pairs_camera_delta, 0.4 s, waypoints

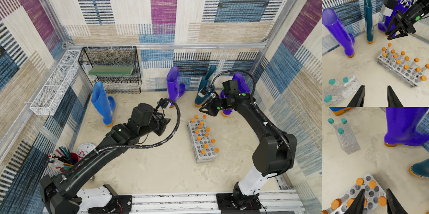R 228 5 864, -59 15 79, 54 -65 53, 33. L 22 51 712, 61 -20 77, 73 53 -44, 31. Camera 889, -1 -62 -78

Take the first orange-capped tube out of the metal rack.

R: position x=-6 y=+10 z=+6 rotation rx=-0.2 ry=-1.6 rz=-3.2 grip=-1 | L: position x=+7 y=+0 z=-7 rotation rx=-0.4 ry=+0.0 rz=+1.0
